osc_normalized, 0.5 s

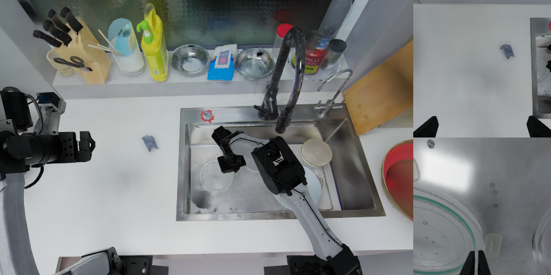R 385 -60 -174, -4 -2 -100, 27 -96 1, 6. L 268 357 312, 49 0 -87, 2 -100 1, 95. Camera 0 21 861, 46 2 -89, 0 -100 -2

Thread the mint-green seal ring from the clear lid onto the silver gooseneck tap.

[0.005, 0.001, -0.077, 0.001, -0.005, 0.004, 0.89, 0.000, 0.000, 0.000, 0.000, 0.000, 0.000, -1.00]
